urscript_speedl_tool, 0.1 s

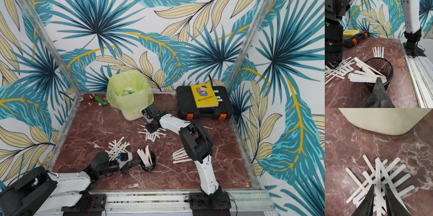R -64 849 506, -29 90 33, 75 -1 66, 21. L -112 771 258, 94 21 27, 27 3 -96, 0. Camera 877, 1 79 62, 100 -1 0

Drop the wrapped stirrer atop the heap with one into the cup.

speedl(in_tool([-0.009, 0.002, 0.026, 0.00, 0.00, 0.00]), a=5) # right
rq_move(201) # right
speedl(in_tool([0.000, 0.000, 0.000, 0.00, 0.00, 0.00]), a=5) # left
rq_move(255) # left
